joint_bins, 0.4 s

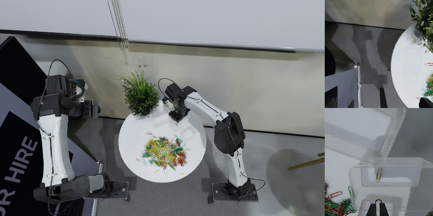R joints 37 124 109 -69 -1 -10, 355 -42 86, 7 7 -99, 73 -69 1, 7. L joints 13 76 99 -85 7 10, 271 352 306, 47 -1 -88, 1 -100 2, 92. Camera -106 18 924, 53 3 -84, 2 -100 -2

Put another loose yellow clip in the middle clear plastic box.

110 143 133 134 127 118 0 128 128 128 128 128 128 255
